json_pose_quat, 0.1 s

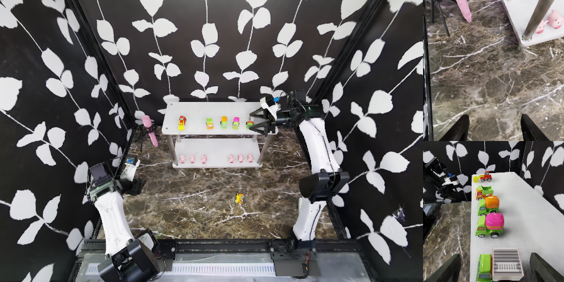R 418 -120 381, 15 95 -29, 99 -16 -1, 77. L 245 379 179, 62 -16 -77, -24 -97 0, 57. Camera -110 60 906, 63 -1 -78, 0 -100 1
{"right": {"position": [0.418, -0.120, 0.381], "rotation": [0.390, -0.615, -0.516, -0.452], "gripper": 0.077}, "left": {"position": [0.245, 0.379, 0.179], "rotation": [0.042, 0.933, -0.115, 0.338], "gripper": 0.057}}

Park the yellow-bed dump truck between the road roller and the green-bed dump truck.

{"right": {"position": [0.415, -0.127, 0.398], "rotation": [0.378, -0.641, -0.499, -0.443], "gripper": 0.079}, "left": {"rotation": [0.043, 0.933, -0.116, 0.338], "gripper": 0.058}}
